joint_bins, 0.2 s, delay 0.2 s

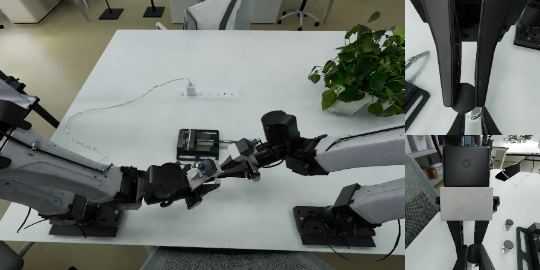R joints 48 84 21 32 -58 -28, 94 -31 118, -32 91 -27, 94 34 1, 14. L joints -82 90 21 39 -11 -6, 83 -17 68, 30 -82 -48, -94 -35 0, 20. Camera -83 5 563, 56 3 -83, 3 -100 -1

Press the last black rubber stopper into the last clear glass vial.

128 128 129 128 128 128 20 128 128 128 128 128 128 21
